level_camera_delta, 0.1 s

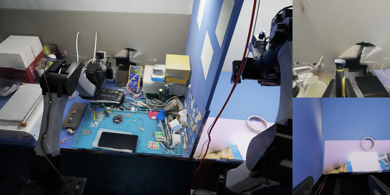R 325 393 488, 5 87 49, 99 1 -11, 92. L -206 596 889, 19 -1 98, 98 -1 -19, 17. Camera 709, 0 69 72, 100 0 0

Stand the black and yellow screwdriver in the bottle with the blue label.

R500500500 L500499500501500500511
